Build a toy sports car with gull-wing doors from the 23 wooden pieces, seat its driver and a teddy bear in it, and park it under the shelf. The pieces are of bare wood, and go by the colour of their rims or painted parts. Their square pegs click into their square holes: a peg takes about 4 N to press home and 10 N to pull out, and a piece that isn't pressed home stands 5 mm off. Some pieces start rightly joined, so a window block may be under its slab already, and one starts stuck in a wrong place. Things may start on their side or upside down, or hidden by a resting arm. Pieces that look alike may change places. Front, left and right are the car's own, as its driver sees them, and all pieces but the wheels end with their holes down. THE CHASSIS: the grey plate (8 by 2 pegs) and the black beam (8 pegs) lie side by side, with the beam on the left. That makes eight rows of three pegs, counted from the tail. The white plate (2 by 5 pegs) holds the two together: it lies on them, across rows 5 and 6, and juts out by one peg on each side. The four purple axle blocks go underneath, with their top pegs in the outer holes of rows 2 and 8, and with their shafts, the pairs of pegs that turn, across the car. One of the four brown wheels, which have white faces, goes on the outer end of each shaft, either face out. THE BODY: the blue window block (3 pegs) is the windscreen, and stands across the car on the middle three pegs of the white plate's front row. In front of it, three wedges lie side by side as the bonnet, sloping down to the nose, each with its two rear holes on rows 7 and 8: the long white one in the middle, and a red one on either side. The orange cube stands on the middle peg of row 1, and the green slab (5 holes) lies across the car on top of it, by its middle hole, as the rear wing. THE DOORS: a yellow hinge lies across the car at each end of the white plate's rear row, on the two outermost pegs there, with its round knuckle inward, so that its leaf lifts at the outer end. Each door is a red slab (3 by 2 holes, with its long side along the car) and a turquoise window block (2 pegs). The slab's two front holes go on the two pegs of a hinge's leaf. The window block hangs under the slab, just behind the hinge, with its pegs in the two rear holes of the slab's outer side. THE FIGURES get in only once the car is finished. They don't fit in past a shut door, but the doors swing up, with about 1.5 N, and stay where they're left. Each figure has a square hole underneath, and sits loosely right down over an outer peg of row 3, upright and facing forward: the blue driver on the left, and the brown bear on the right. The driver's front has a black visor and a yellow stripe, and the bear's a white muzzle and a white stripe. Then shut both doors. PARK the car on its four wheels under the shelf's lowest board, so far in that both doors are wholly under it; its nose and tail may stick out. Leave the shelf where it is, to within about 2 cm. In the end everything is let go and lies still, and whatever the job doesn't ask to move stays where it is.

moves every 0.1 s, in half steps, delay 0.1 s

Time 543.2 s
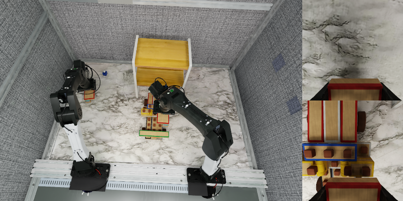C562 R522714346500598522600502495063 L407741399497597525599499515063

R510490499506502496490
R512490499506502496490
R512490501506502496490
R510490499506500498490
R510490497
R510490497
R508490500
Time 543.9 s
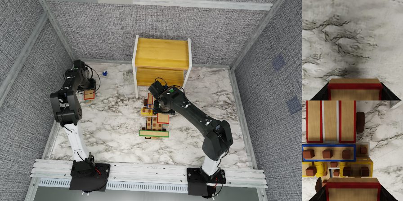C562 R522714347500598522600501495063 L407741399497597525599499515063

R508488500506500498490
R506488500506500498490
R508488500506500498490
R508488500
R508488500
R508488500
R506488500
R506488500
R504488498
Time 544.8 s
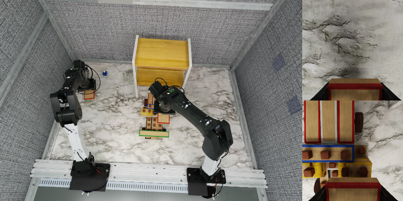C562 R523714347502597523600500494063 L407741399497597525599499515063

R504488498
R502488498
R502502502
R505526510506500502490
R505536512506500502490
R503524512506500504490
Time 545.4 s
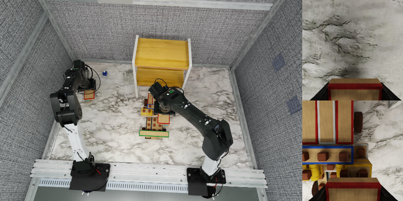C562 R524718347503597523600499494063 L407741399497597525599499515063

R497500514508500506490
R497494512506500504490
R500492506
R502494504
R502494504
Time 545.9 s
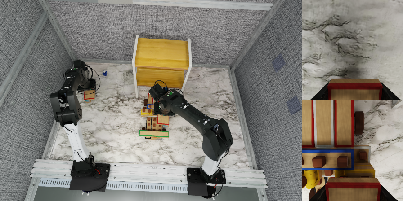C562 R523720348501597524600500494063 L406741399497597525599499515063

R502494504
R502494504
R502492504
R502494504
R502494502
R502494502
R502494502
R502494502
R502494502
R500494502
R500494500
R500494500
R500494500
R500494500
R500494500
R500494500
R500494500
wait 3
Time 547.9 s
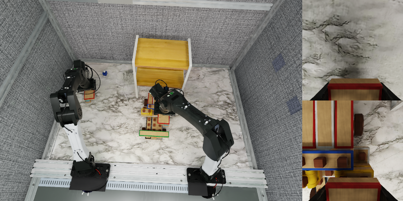C562 R523719348501597525600500494063 L406741399497597525599499515063

hold
R500500500
R502502502
R502502504
R502502504
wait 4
R500506502
R500508502
R500510502
R500514502
R500514502498500498490
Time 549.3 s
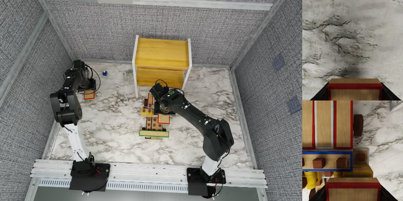C562 R524719348501597525600500494063 L406741399497597525599499515063

R500514500
R500516502496500496490
R500518500
R500520500496502496490
R500524502496502496490
R500524502496502496490
R500524500496502496490
R500524502496502496490
R500524500496502496490
R500524502496502496490
R500524500496502496490
R500522502496502496490
R500522502496502496490
R500522502496500496490
R500522500496500496490
R500522502496502496490
R500522502496502496490
R500524502496502496490
R500522502496502496490
R500522500496502496490
R500522502496502496490
R500522502496502496490
R500522502496502496490
R500522500496502496490
R500522502496502496490
R500520500496500496490
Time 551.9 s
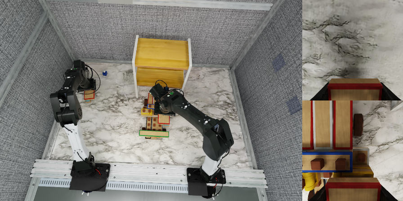C562 R524720349501597525600500494063 L406741399497597525599500515063

R500518500
R500516500
R500516500
R500516500
R504526494
R507532488
R511538479492500496490
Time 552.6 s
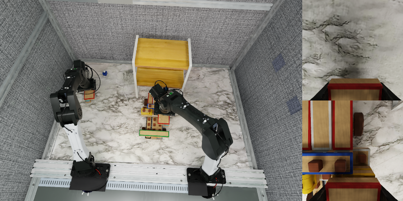C562 R524722349502597526600499494063 L406741399497597525599500515063

R514546465484498493490
R518556459477500489490
R521564453473500487490
R525572447469500486490
R527580440465500484490
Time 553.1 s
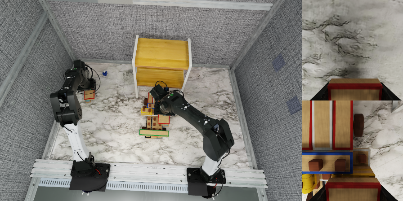C562 R524722349501596528600501494063 L406741399497597525599500515063

R527580440465500484490
R527578442465500484490
R527578442465500484490
R527578442465500484490
R520560457473500487490
R510540471484500493490
R503514490494500498490
R494490506506500504490
R496498500502500502490
R500506494498500500490
R500506494
R500506494
R500506494
R500506494
R500506494
R502506496
R502506496
R502506496
R503516490496500496490
R507528486494500494490
R513538479490500493490
R517548473483500491490
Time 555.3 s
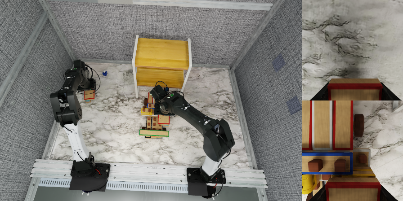C562 R524722349500596528600501494063 L406741399497597525599500515063

R520558467479500487490
R524566459473500483490
R529576450469500482490
R533584444465500480490
R537592438461500478490
R540600430457500476490
R536596432457500476490
R536594432457500476490
R538594432459500478490
R538596430459502478490
R538594432457504478490
R538594432455506480490
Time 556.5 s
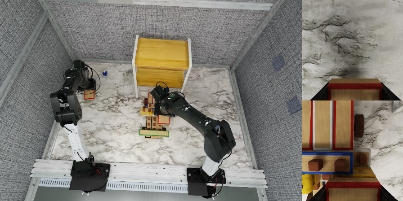C562 R524722349500596529600502495063 L406741399497597525599500515063

R536592434455502478490
R535590436453500477490
R535592436455496474490
R536594432456492470490
R536594430461494474490
R536592430463496476490
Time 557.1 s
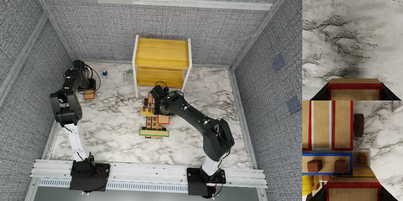C562 R524722349501596528600501494063 L406741399497597525599500515063

R538592432463500478490
R538592432459502480490
R538592432457502478490
R536592434457500478490
R525570453469500484490
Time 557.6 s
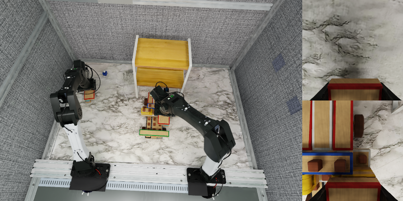C562 R524722349501596530600501495063 L406741399497597525599500515063

R515546473481500489490
R504516494494500496490
R493488512506500504490
R496496508504500502490
R500504500498500500490
R500506500
R500506500
R500504500
R500504500
R500504500
R500504500
R500506500
R500504500
R504518492494500496490
R509530481488500493490
R515542473483500491490
R518554465477500487490
R524566455471500486490
R529576446465500482490
R533586438461500480490
R536596428457498476490
R542606418451498475490
R547612411446500473490
R547610413446500473490
R547608413446500473490
R549604413448500473490
R549604411451502475490
R549604411449504477490
R549604413447506477490
R545604415443502475490
R542600420442500473490
R542596418444496471490
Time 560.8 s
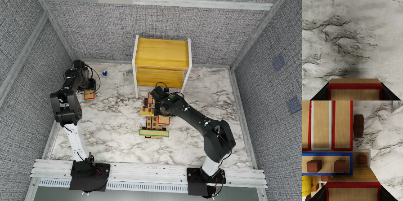C562 R524723349501596530600501494063 L406741399497597525599500515063

R542598418448492471490
R543598413452492473490
R547600411456496472490
R549604411455500474490
R551606413451502475490
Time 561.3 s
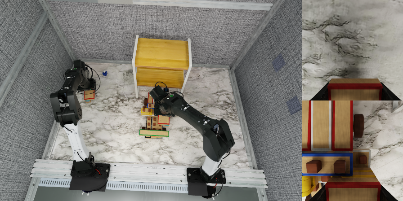C562 R524723349501596529600500494063 L406741399497597525599500515063

R549606413446502473490
R547602415446500473490
R533574438461500480490
R518546465475500487490
R505512490492500496490
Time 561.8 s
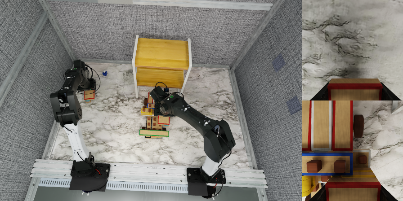C562 R524723349501595530600501494063 L406741399497597525599500515063

R493482514508500504490
R494492508504500504490
R500502500498500500490
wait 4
R500502500498500500516
R498500500498500500516
R498500500498500500514
hold
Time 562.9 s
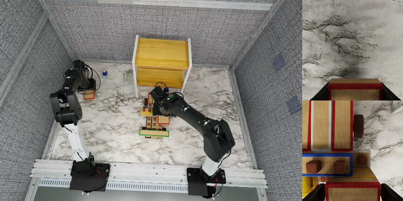C562 R524723349501595530600500494078 L406741399497597525599500515063

hold
R498496500
hold
R498496500
R498482498 L500486500
R498470496 L500474500
R496434492 L504436500
R495402486504500502500 L504398502
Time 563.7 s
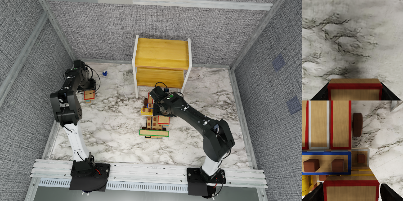C562 R524722349503596529600499494078 L407740397497597523599500515063

R543416476488482507500 L543370480506504502490
R598446463472464508500 L581362451506506502490
R637482444465444518500 L613368410502508502490
R644508430463428528500 L622364391506506502490
R606524416478414545500 L611378378508502502490
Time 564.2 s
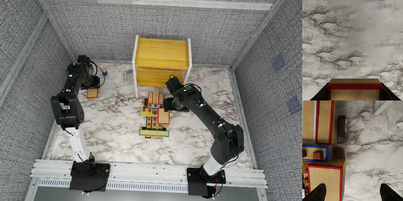C562 R541713348495598519600504504078 L420725390498598520600500509063

R568526420495406560500 L597396372508500502490
R525528445524404571500 L597416374506500502490
R497526476550406579500 L601428378506500502490
R464532510575412580500 L621436401508502502490
R446532533592420577500 L634440420508502500490
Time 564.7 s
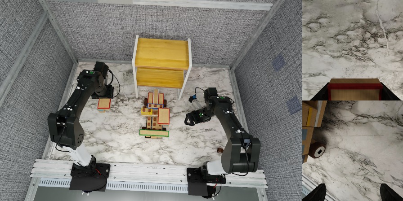C562 R560724334458591504583536542078 L445710365499598519600500501063

R426532546604426572500 L645450450510500499490
R419532551608432570500 L651452476512496499490
R420524538606440564500 L654462489512494497490
R427510526601448560500 L654480489510492499490
R441486513593458551500 L637496476510492499490
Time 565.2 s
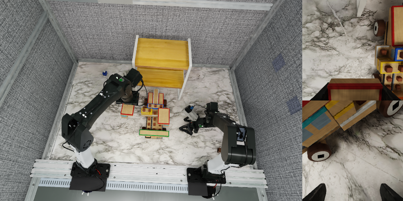C562 R550739336423561517544532584078 L480705355502598521600500491063

R452472507581464544500 L622500467510492499490
R464464502564472533500 L573514478510490497490
R474466499547480525500 L534526494510490497490
R480470495529486520500 L503522510510488495490
R484476493517488515500 L495514516512490497490
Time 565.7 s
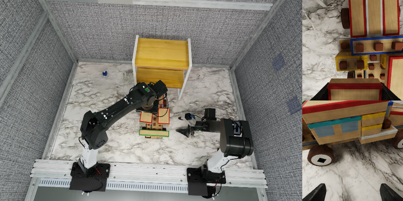C562 R545740337411539523527505596078 L501713347500598520599502490063

R486480493511490513500 L501492520514494493490
R487484491507492512500 L501480520514496493490
R487484491505494512500 L501474518514496493490
R487484491503494512500 L497474514512496495490
R487486489501494510500 L495474512510496495490
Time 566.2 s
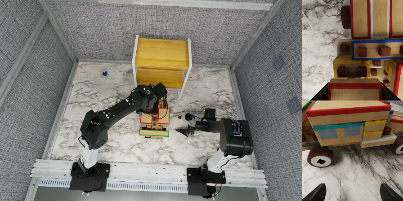C562 R544739338410536523525500597078 L501716348500598521600502492063

R489486487501494510500 L495474512510496495490
R489486487501494510500 L495474512510496495490
R489486487499494510500 L495474512510496495490
R487486487499494510500 L495474510510496495490
R487486487499494510500 L495474512510496495490
R489486487501494510500 L495476510510498495490
R489486487501494510500 L495476510510498495490
R489486487499494510500 L494476508508498496490
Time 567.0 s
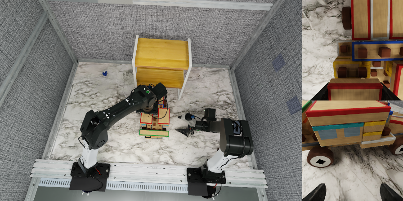C562 R544739338410536524525499597078 L501717348499598521600502492063

R489486487499494510500 L494472508508498496490
R489486487499494510500 L496472508508498496490
R489486489501494510500 L496472508510498495490
R487486489501494510500 L496472508510498495490
R489486489501494510500 L496472508508498496490
R489486489501494510500 L496472508508498496490
R489486487499494510500 L496472508508498496490
R487486487499494510500 L496472508508498496490
R489486489499494510500 L496472508508498496490
R489486489501494510500 L496472508508498496490
R489486489501494510500 L496472508508498496490
R489486489501494510500 L496472508508498496490
R489486489499494510500 L496474508508498496490
R489486489499494510500 L498478506506498496490
